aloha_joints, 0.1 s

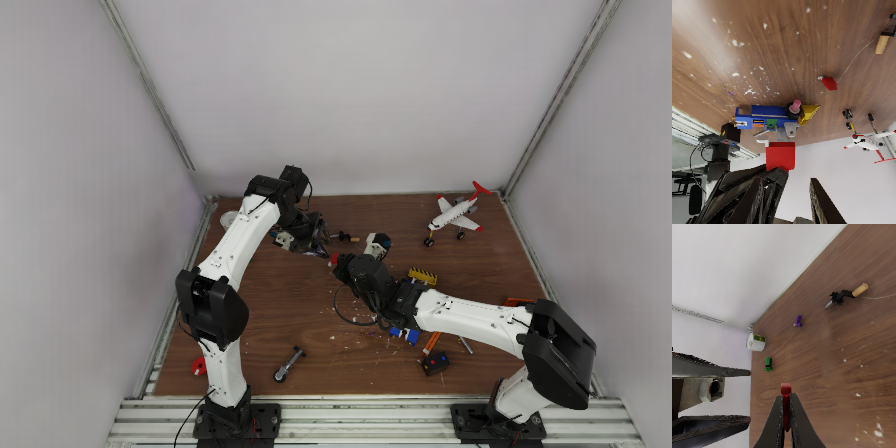R joints 56 93 62 6 26 71, 330 50 204, 81 41 -41, -8 -62 -78, 7. L joints -20 111 115 -84 31 -98, 347 91 226, -3 -54 -84, 97 -22 11, 34. Camera -110 37 879, 64 3 -77, 1 -100 -4
[-0.356, 1.934, 2.014, -1.460, 0.540, -1.705, 0.37, 0.972, 1.623, 1.079, 0.096, 0.459, 1.236, 0.08]

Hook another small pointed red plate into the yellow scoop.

[-0.346, 1.951, 2.033, -1.498, 0.551, -1.687, 0.37, 0.972, 1.622, 1.077, 0.095, 0.458, 1.236, 0.00]
